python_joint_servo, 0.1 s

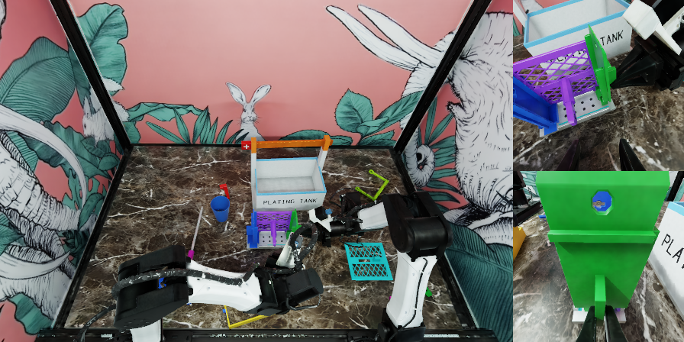R joints 6 118 50 -1 -74 -69, 314 -106 51, 0 97 -26, 100 0 0, 7. L joints -77 101 54 -7 -52 -37, 210 -47 110, 83 -19 -52, -30 -94 -13, 34. Camera -136 48 887, 64 -1 -76, 0 -100 1
right.servo_j([0.111, 2.053, 0.875, -0.022, -1.290, -1.198])
right.gripper.move(0.007)
left.servo_j([-1.348, 1.763, 0.950, -0.116, -0.903, -0.654])
left.gripper.move(0.034)

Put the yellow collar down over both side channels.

right.gripper.move(0.000)
left.servo_j([-1.357, 1.607, 0.833, -0.199, -0.686, -0.500])
left.gripper.move(0.035)
